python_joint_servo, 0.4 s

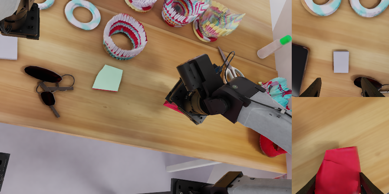R joints 41 83 50 -48 20 66, 237 -183 68, 34 -16 -93, -45 -89 -1, 63. L joints -11 84 58 -51 -5 -23, 292 271 91, 23 5 -97, 21 -98 0, 66. Camera -62 200 710, 38 -37 -85, 8 -90 42
right.servo_j([0.708, 1.441, 0.868, -0.830, 0.350, 1.149])
right.gripper.move(0.063)
left.servo_j([-0.187, 1.474, 1.015, -0.891, -0.096, -0.393])
left.gripper.move(0.066)

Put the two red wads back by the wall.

right.servo_j([0.488, 1.273, 0.698, -0.821, 0.331, 1.028])
right.gripper.move(0.060)
